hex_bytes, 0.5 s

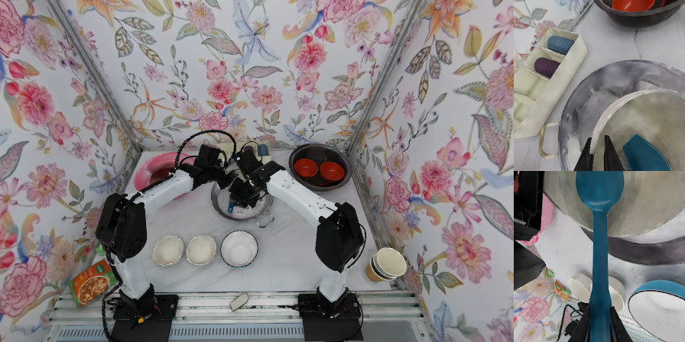R -85 688 428, -55 83 9, 77 55 -33, 19. L -91 707 572, 53 67 51, 50 24 -83, 10. Camera 872, 0 77 64, 100 0 0

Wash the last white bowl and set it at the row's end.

981820675798AD3824FFF8047FA804804808802FFF
